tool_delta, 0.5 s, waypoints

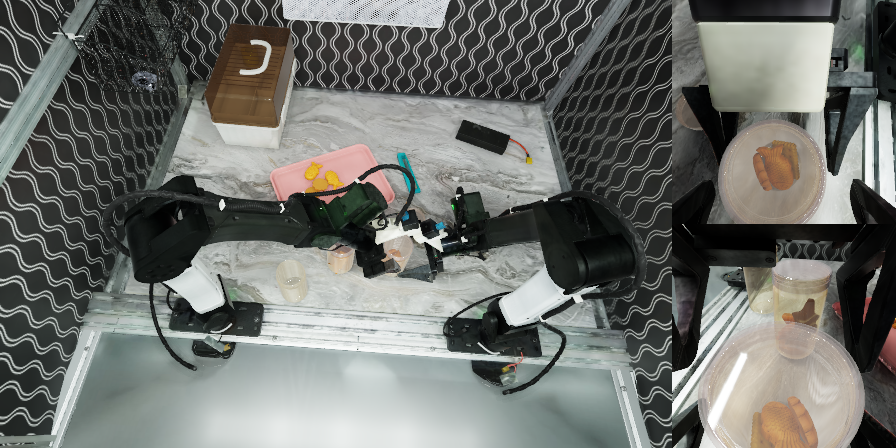R 158 784 350, -95 28 -11, -11 3 99, 93. L 134 743 345, 69 72 7, 12 -2 -99, 93. Camera 856, 2 88 48, 100 -2 0

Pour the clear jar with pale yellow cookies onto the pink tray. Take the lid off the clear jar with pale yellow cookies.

R496503505500500500501 L520495502503506500501
